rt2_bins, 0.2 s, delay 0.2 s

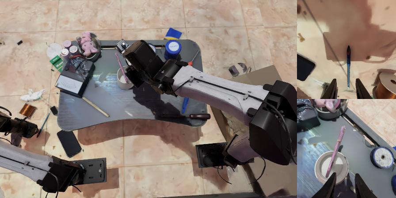R 346 33 363, 53 33 -78, 61 -79 8, 32. L 202 551 74, -1 -1 -100, 44 90 -1, 32. Camera 64 30 966, 25 -6 -97, -12 -99 3

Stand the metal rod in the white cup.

0 126 117 124 119 137 153 169 128 128 128 128 128 128 169
